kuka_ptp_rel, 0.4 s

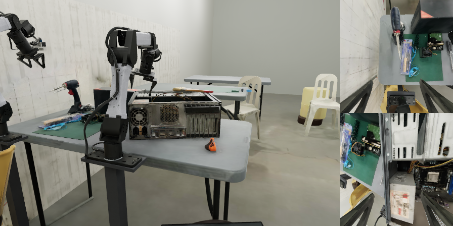R joints 6 110 111 -83 -17 -16, 381 -224 219, 12 31 -94, 41 -88 -24, 91. L joints 13 77 100 -85 6 12, 270 354 328, 48 0 -88, -1 -100 -1, 92. Camera -613 -773 393, 90 35 -26, 37 -93 0

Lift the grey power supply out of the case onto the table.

R: PTP_REL {A1 -6.68, A2 -0.75, A3 -6.57, A4 -2.47, A5 -6.24, A6 -8.14}
R: GRIP(91.8)
